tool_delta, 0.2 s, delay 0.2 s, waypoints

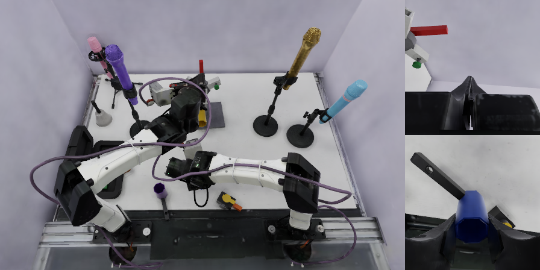R -16 839 311, -3 89 46, 96 -10 25, 41. L -15 561 544, -3 8 100, -1 -100 8, 0. Camera 948, -1 86 51, 100 1 0

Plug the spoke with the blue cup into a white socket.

R551563485487529473459 L500500500501501500500
